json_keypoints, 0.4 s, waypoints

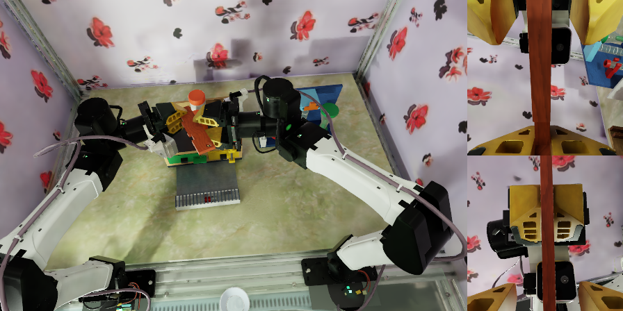R 263 38 350, 10 99 -9, -21 -6 -97, 38. L 315 81 334, 38 -92 -4, -22 -5 -98, 7. Camera -117 -19 841, 52 -2 -85, -7 -100 -2
{"right": {"points": [251.0, -80.5, 360.0, 268.9, 40.3, 377.7, 256.5, 36.6, 321.4]}, "left": {"points": [269.6, 191.4, 338.9, 312.4, 79.9, 321.4, 318.1, 81.2, 347.6]}}

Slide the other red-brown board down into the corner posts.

{"right": {"points": [259.8, -63.3, 356.0, 280.1, 57.2, 374.3, 267.8, 53.6, 316.9]}, "left": {"points": [269.6, 191.4, 339.1, 313.1, 80.0, 324.9, 317.4, 81.0, 344.4]}}
